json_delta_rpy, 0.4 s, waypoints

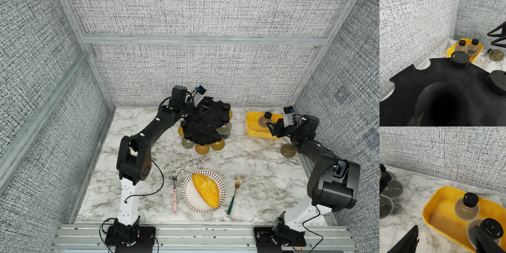R 479 -366 185, 87 31 -39, 34 -94 0, 68. L 519 -14 252, 47 -80 -38, -85 -52 2, 38. Camera -126 66 888, 63 0 -77, 0 -100 0

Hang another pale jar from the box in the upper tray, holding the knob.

{"right": {"position": {"x": 10.7, "y": -61.3, "z": -28.7}, "rotation": {"roll": -0.5, "pitch": 1.7, "yaw": -10.5}}, "left": {"position": {"x": -0.7, "y": -0.1, "z": -4.0}, "rotation": {"roll": 0.3, "pitch": 0.8, "yaw": -0.2}, "grip": 0.34}}
